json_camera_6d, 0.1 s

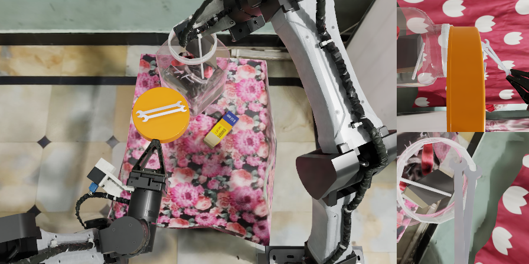R 34 -216 657, -35 -11 93, -45 -85 -27, 14. L -82 29 689, 15 -95 29, 0 -29 -96, 19. Camera 919, -1 -32 -95
{"right": {"position": [0.034, -0.216, 0.657], "rotation": [-0.824, 0.511, -0.245, -0.449, -0.852, -0.269], "gripper": 0.014}, "left": {"position": [-0.082, 0.029, 0.689], "rotation": [-0.989, -0.139, 0.043, -0.001, -0.292, -0.956], "gripper": 0.019}}

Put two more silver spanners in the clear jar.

{"right": {"position": [0.033, -0.229, 0.648], "rotation": [-0.813, 0.544, -0.208, -0.462, -0.820, -0.338], "gripper": 0.000}, "left": {"position": [-0.082, 0.029, 0.689], "rotation": [-0.989, -0.139, 0.043, 0.000, -0.293, -0.956], "gripper": 0.000}}
